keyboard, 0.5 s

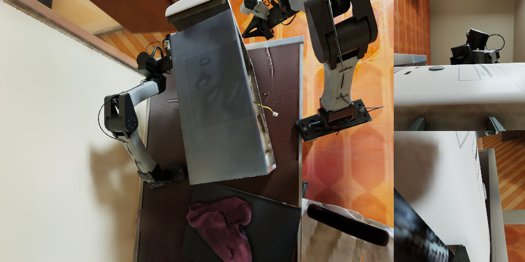R -118 704 440, -94 30 -19, -11 26 96, 0. L -331 694 424, 96 0 30, 0 -100 0, 55. Camera 842, -40 91 13, 91 40 0

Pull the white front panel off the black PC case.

R> d36 r5 w11 e2 L> a38 r2 w9 i1 q4
